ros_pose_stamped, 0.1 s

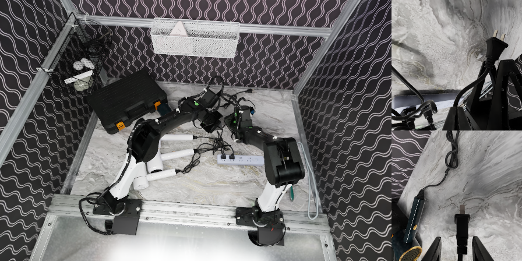R 442 -166 88, 69 28 -66, -41 -60 -68, 35. L 383 -123 111, 9 -59 -80, 63 -59 51, 4. Camera -163 -30 988, 51 2 -86, 7 -100 1
right_pose: {position: {x: 0.4424, y: -0.1658, z: 0.0877}, orientation: {x: -0.846, y: 0.341, z: -0.294, w: 0.286}}
right_gripper: {position: 0.0346}
left_pose: {position: {x: 0.3833, y: -0.1225, z: 0.1108}, orientation: {x: 0.889, y: 0.332, z: -0.066, w: 0.310}}
left_gripper: {position: 0.0038}

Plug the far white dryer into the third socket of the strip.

right_pose: {position: {x: 0.4446, y: -0.1633, z: 0.0754}, orientation: {x: -0.847, y: 0.351, z: -0.282, w: 0.284}}
right_gripper: {position: 0.0337}
left_pose: {position: {x: 0.3831, y: -0.1224, z: 0.1105}, orientation: {x: 0.889, y: 0.332, z: -0.066, w: 0.309}}
left_gripper: {position: 0.0000}
